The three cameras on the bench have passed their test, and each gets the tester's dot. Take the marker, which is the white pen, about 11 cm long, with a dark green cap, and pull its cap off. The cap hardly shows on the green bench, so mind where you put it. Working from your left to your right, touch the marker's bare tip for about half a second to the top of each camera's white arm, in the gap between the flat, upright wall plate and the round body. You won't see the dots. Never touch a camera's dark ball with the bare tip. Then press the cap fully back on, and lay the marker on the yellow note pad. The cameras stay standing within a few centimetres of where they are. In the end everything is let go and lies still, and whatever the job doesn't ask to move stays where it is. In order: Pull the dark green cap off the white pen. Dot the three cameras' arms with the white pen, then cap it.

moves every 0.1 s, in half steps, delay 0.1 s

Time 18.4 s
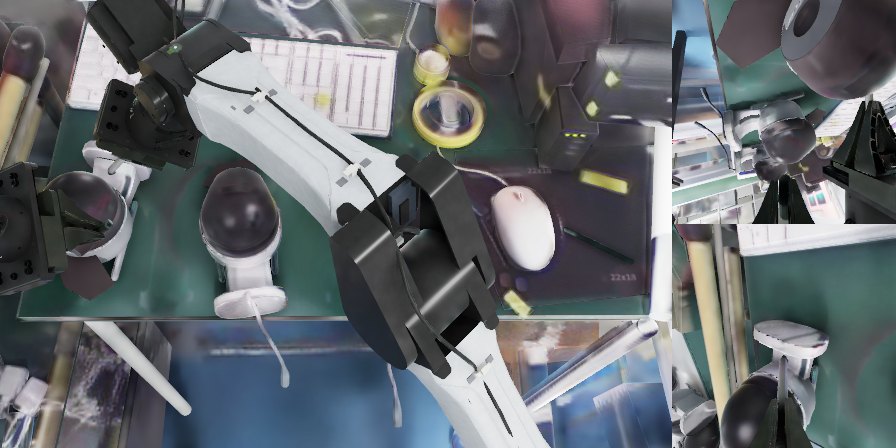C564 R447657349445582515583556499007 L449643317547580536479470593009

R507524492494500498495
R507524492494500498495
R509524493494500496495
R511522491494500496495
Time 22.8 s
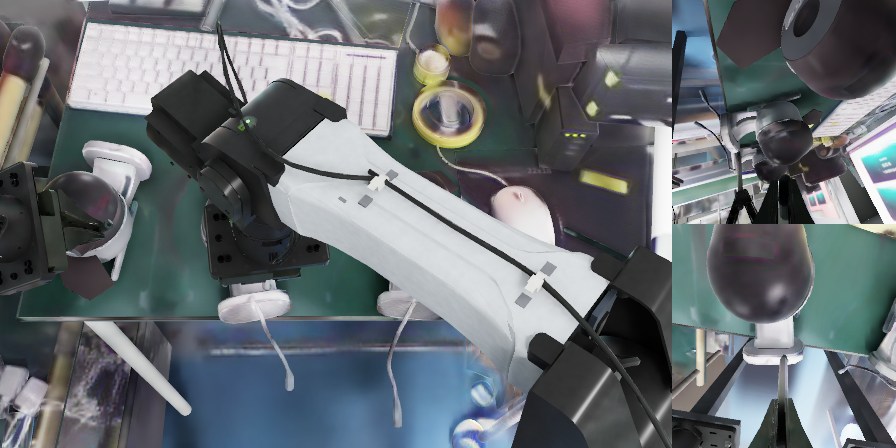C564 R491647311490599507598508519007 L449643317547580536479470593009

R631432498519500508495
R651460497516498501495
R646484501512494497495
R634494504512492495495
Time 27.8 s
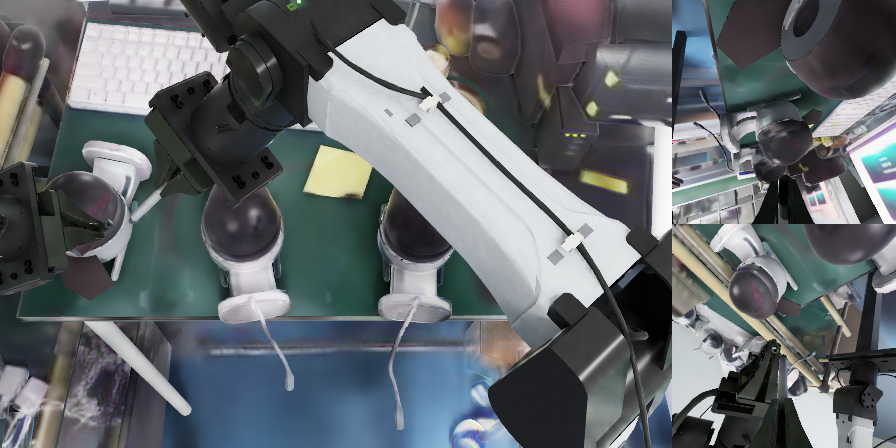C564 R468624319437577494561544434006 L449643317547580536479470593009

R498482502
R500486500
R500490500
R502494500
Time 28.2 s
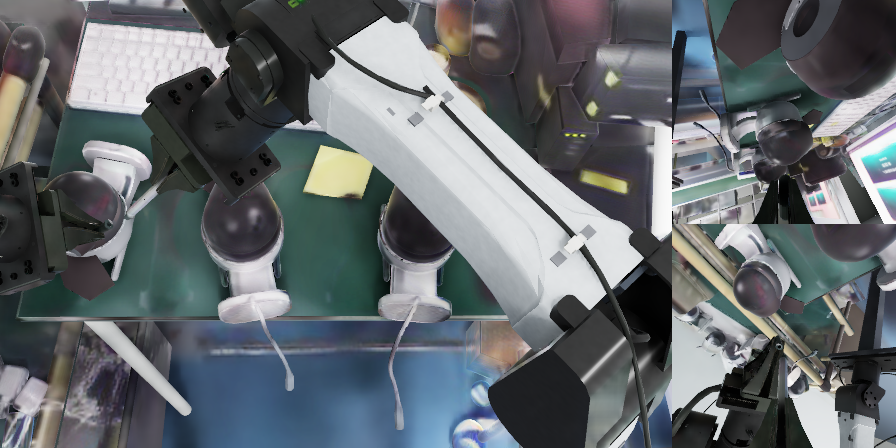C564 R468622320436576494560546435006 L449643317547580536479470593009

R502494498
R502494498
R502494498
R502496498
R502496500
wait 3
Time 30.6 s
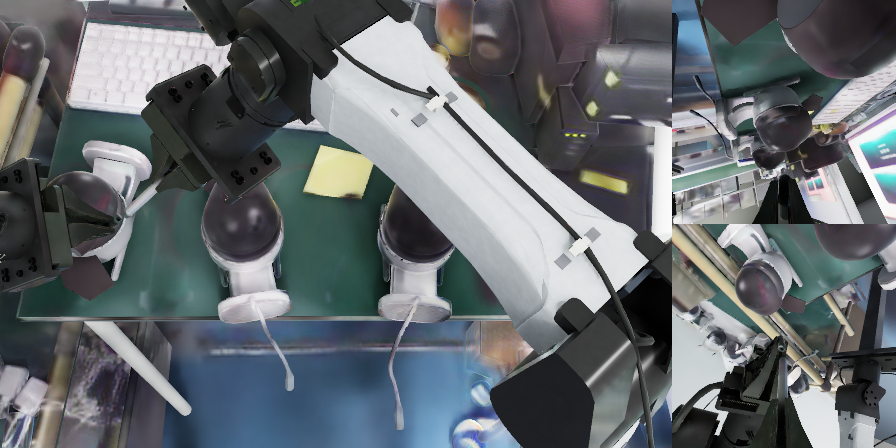C564 R468622319435576495560547435006 L452641317554575537478469593009

hold
hold
R490506499502502496495
R482512499503502492495 L500502500
R474538500501502488495 L518482503507504492492
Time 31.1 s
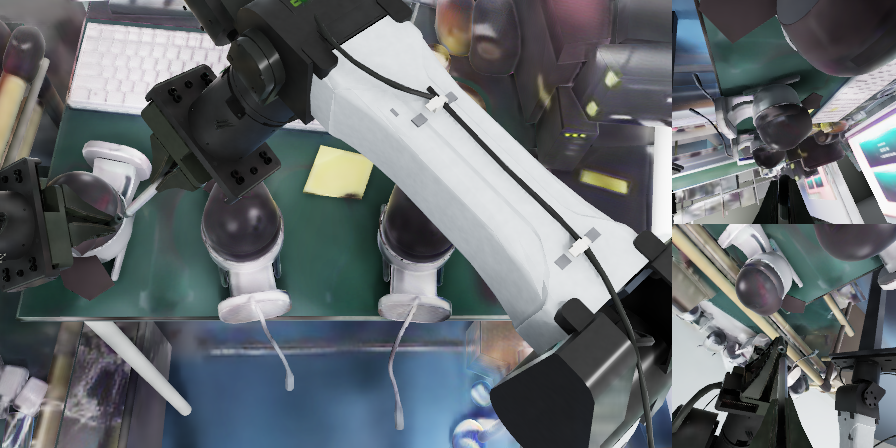C564 R468622319436577496561547436006 L452641317554575538478469593009

R466562501495502488495 L534464505513510483492
R464588497487500485495 L556436502520516469492
R466608493481500481495 L574410502529522458492
R477596492481500483495 L570414503527520460492
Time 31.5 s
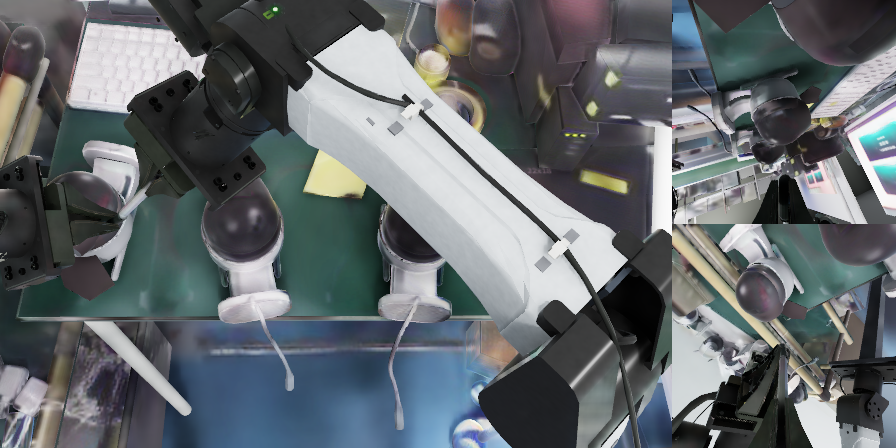C564 R465624320439579498562547437006 L453640317557573538479468592009

R477594492483500485495 L568416503525520460492
R482562497487500491495 L538452501514510479492
R488532499490502497495 L508490501502502496492
R494508502496502502495 L482516497493494510492
R498482502500504506495 L457542491484488523492
R498484502498504506495 L459540491484488523492
R498484502498504506495 L465538491484490521492
R496484500498502506495 L465538491484490521492
R494484500498502506495 L465538491484490521492
R494484500500502506495 L465538491484490521492
R494484500500502506495 L463538491484490521492
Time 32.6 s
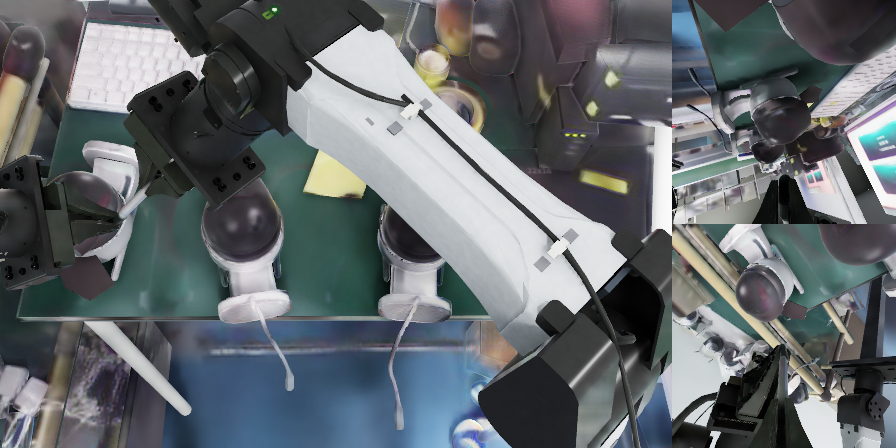C564 R465624320439579498562547437006 L453640318557573538479468592009

R494484500500502506495 L465538491484490521492
R496486500500500506495 L465538491484492521492
R492500497498498504495 L478522494491494513492
R488514497498498500495 L494508498496498506492
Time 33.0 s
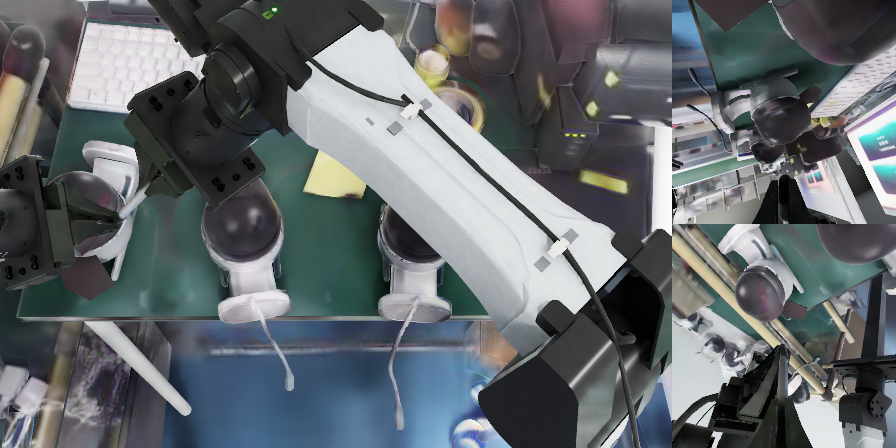C564 R465624320439579498561546435006 L453640318557573539479468592009

R490514497498498500527 L494508498496498506492
R490514499498498500527 L492510497496498506492
R496516500496498498517 L492508497496498506492
R502526500496500494500 L496506498
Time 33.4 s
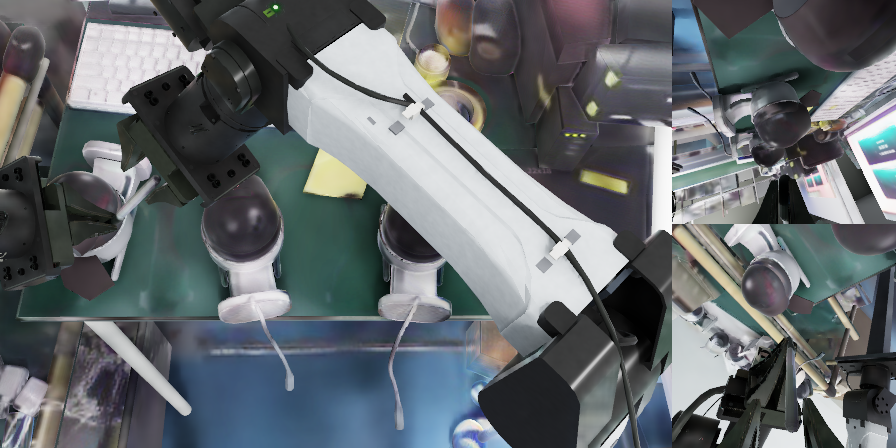C564 R463621320435576498559548436032 L452640317555574538478469592009

R504532502497502490500 L498506498
R506536502497502490500 L498504498
R514528505499502490500 L500504498
R520520504499502490500
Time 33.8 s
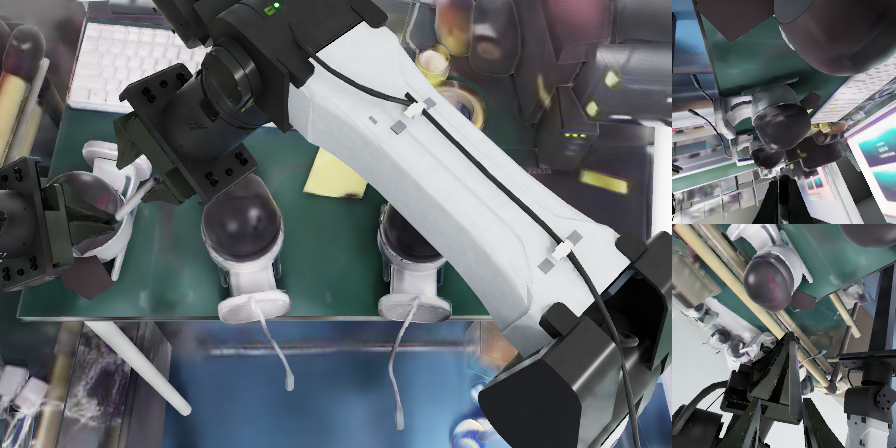C564 R463621319435576497559549436032 L452641317554575538478469592009

R536500505499500490500
R550478504501500490500
R573456514515498493500 L509500509496504504492
R589446517527494494500 L521498518493506510492
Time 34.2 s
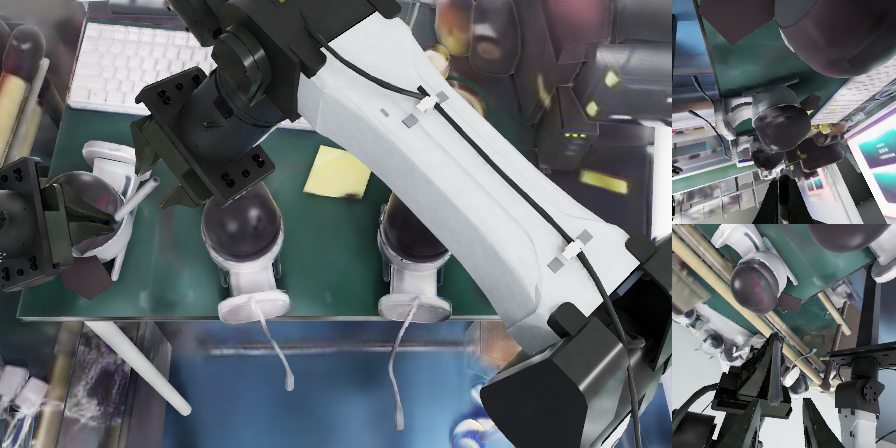C564 R468620318438579495561543434032 L452641317553576538478469593009

R617454513541488489500 L545492544488512525492
R635464512553482486500 L559484563485514537492
R654486506558478476500 L574492584482516553492
R660508504557476466500 L579504594479516563492
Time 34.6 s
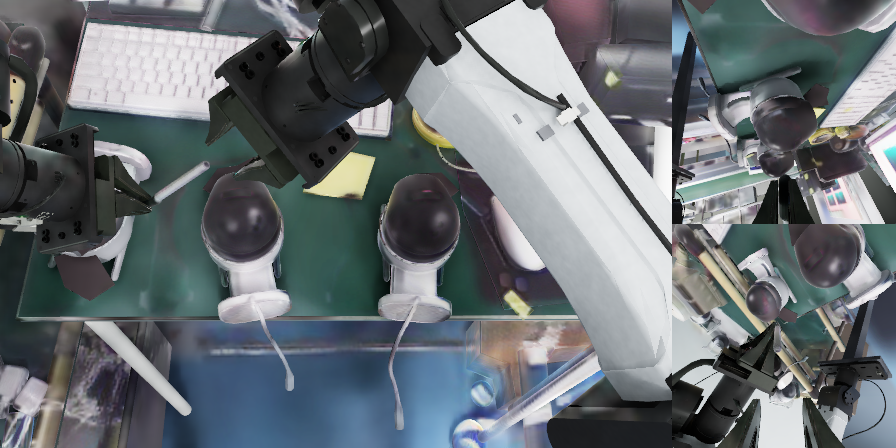C564 R486610319439579508563554444032 L462640324547584526493474596009

R662518506554474456500 L580522604486516573492
R664522506550472452500 L576532610496516578492
R664520506546470447500 L570544608506516579492
R664520504542468443500 L568548609516518575492
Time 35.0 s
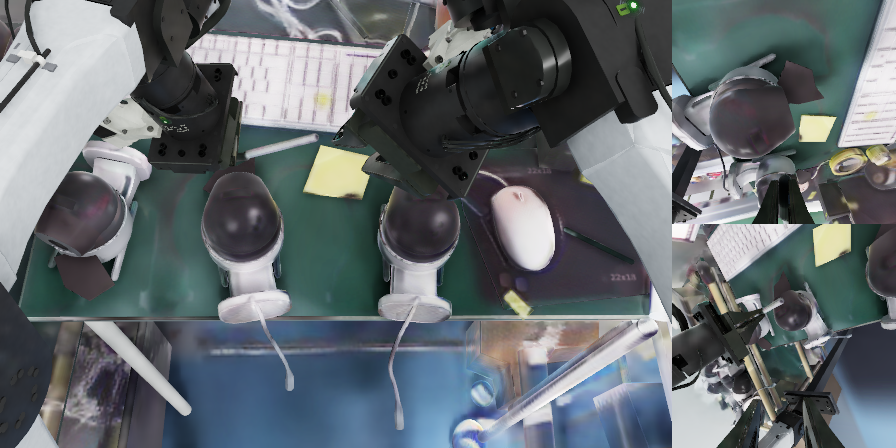C564 R512608320451583527575556465032 L481644340519598511516486598009

R648520501534468442500 L559562601521518570492
R634520500528468444500 L551570594523518564492
R602522500517472455500 L531584573520514552492
R576524498509476463500 L516592557517510541492
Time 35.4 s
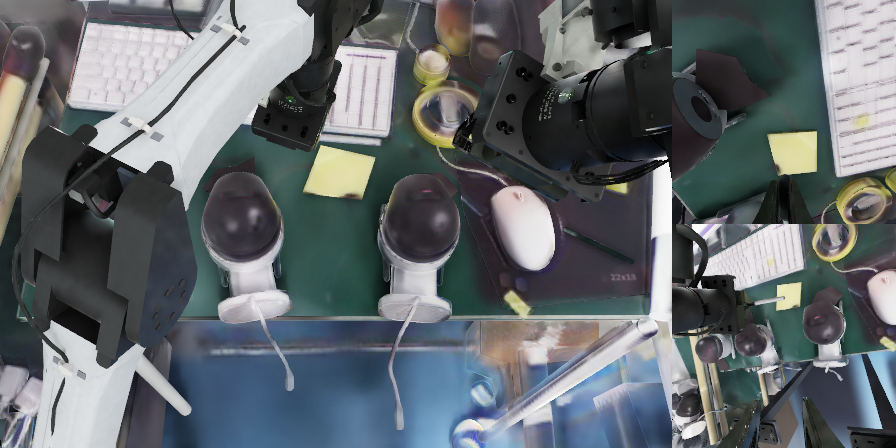C564 R535607320467585541589543483032 L496656354489598517533488593009

R544526497502482474500 L501590538514506527492
R524526496497488484500 L492586523511504519492
R514524495495494490500 L486574503503502514492
R512522495495496492500 L486568493497502514492
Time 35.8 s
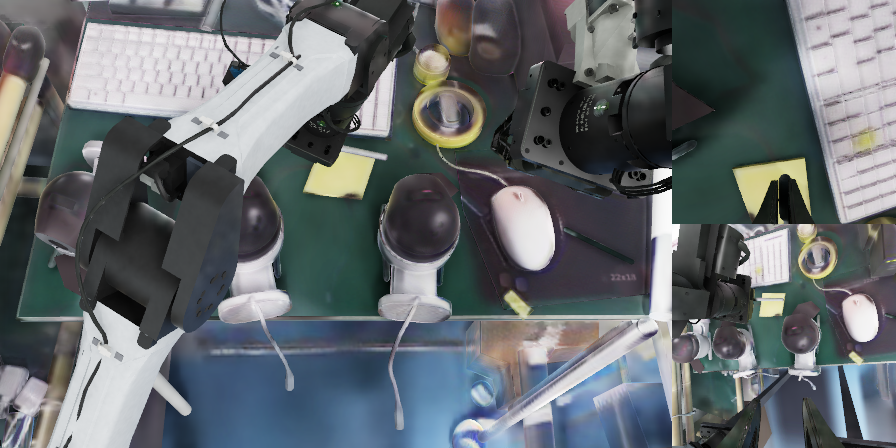C564 R541607320472586543593535492032 L498670360480595525537484591009

R512522497495498492500 L490550493497502510492
R512520497495498492500 L492538493497502510492
R510516499494500494500 L492528493497502508492
R506510498 L494522494497502508492
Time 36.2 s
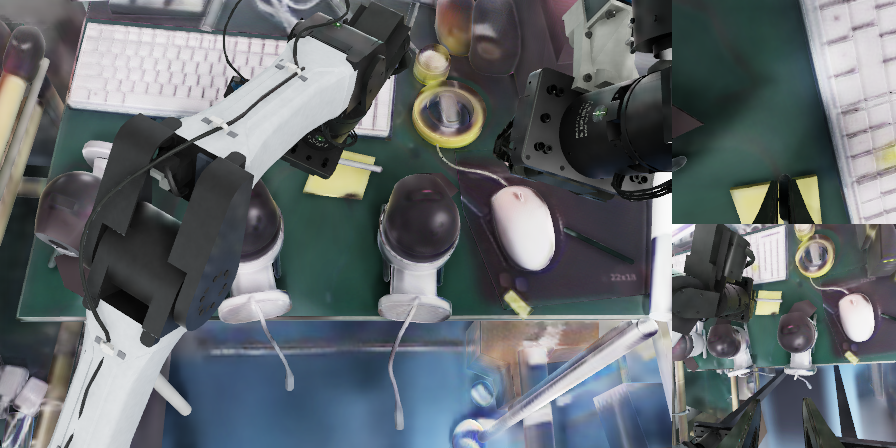C564 R542608320474587542594532493032 L497676360478594525537485592009

R504508498 L494522494497502508492
R502506500 L494520494497502508492
R500506502 L492520493497502508492
R498504502 L494518494498502506492
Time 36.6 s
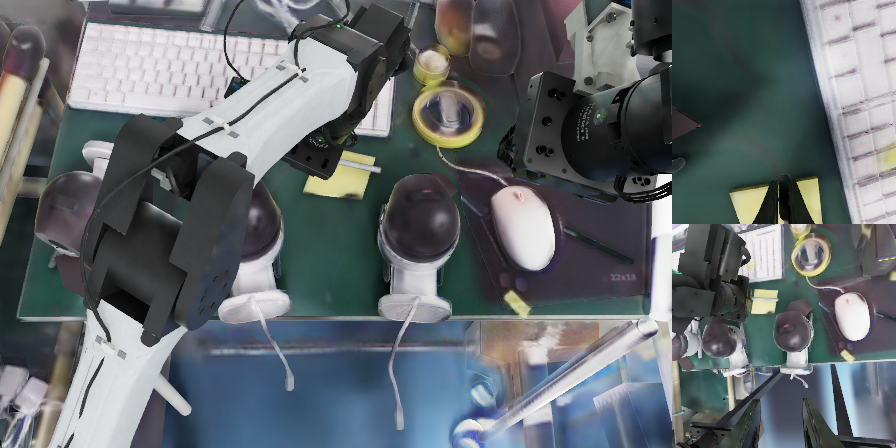C564 R543609320475588541595531492032 L497676360477594524538485592009

R498504502 L496512498
L498504500
hold
hold
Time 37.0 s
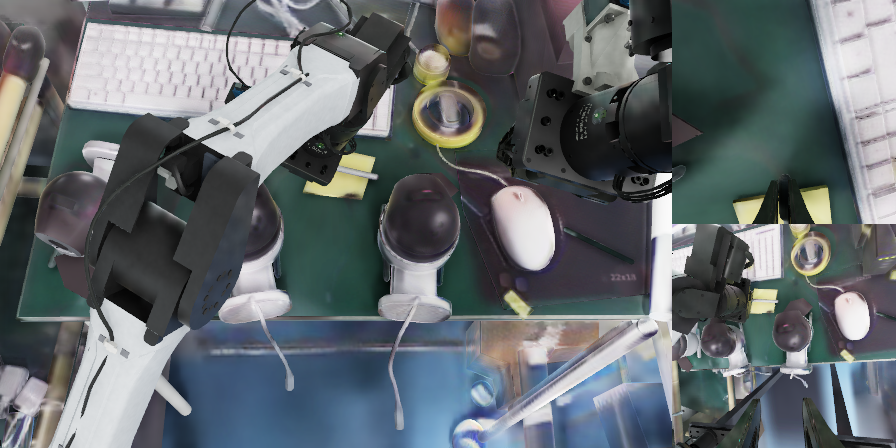C564 R543610320475588541595531492032 L497678359475594524538487592009

hold
hold
L502500500500502500515
L502498500500502500515
L500498500500500500511
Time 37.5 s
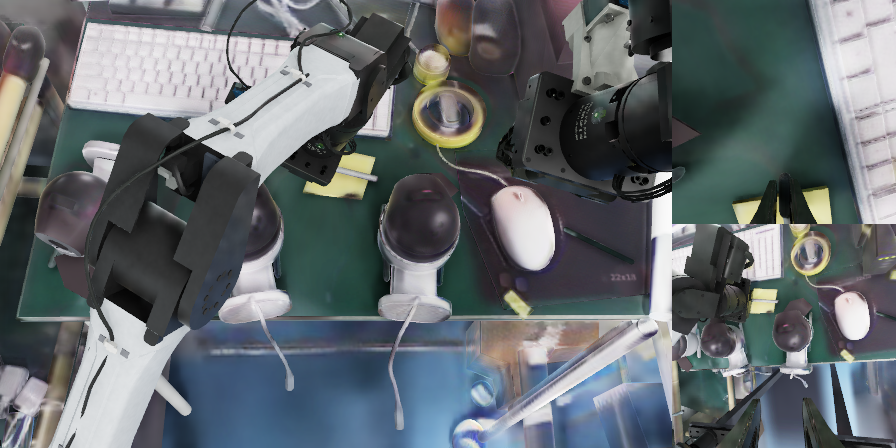C564 R543610320475588540595531492032 L497678359475594524539487591016

hold
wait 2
L500492500
L500486500
L502466502502500500505
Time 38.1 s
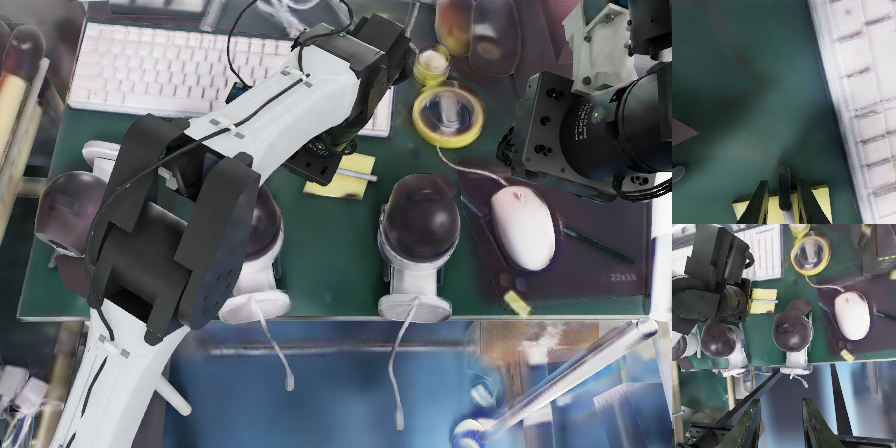C564 R543610320475588540595531492032 L497679359475594524539487591022

L504446502502500500505
L514414507506500496509
L519390509510500495507
L523384508511500493509
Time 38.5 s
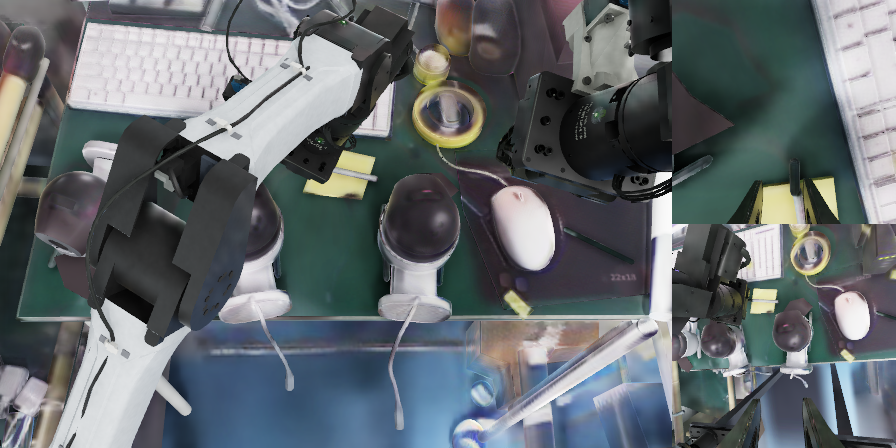C564 R543610320475588540595531492032 L496673357473594520540492592031

L523382508513498493506
L521404510513496491505
L517430509511496493500
L510464507506496494500
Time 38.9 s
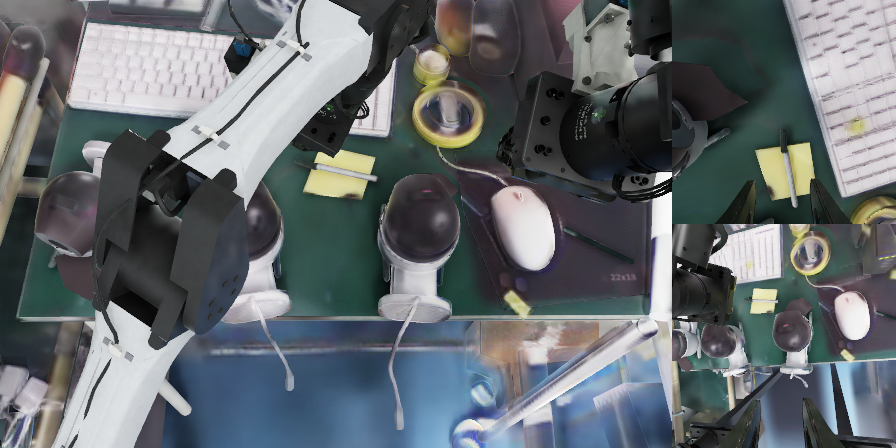C564 R543610320475588540595531492032 L498657357474594522541490591040

L508484507506496496500
L506494504504496496500
L504496502
L504496502
L502496502
L502496502
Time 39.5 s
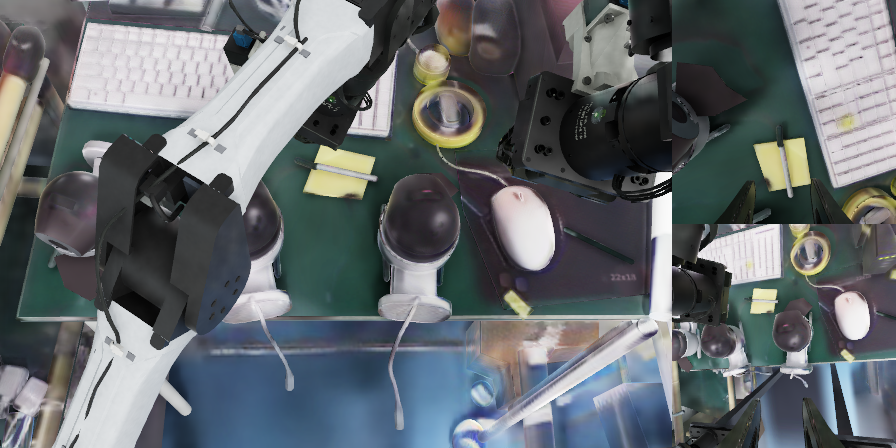C564 R543610320475588540595531492032 L499655357475594524541488591040

L502496502
L502496502
L502496502
L502496500
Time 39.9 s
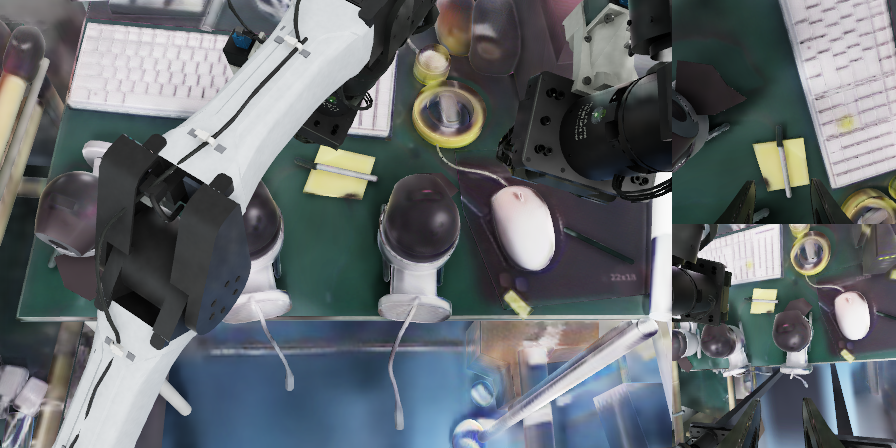C564 R543610320475588540595531492032 L499655357475594524539487591040

L502496502
L502496500
L502496500
L502496500
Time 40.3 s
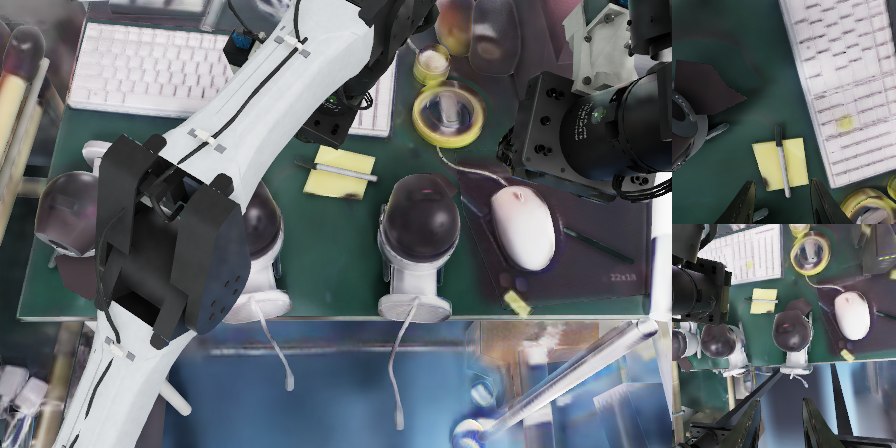C564 R543610320475588540595531492032 L499655357475594524539487591040

L502496500
L502496500
L500496500
L500496500
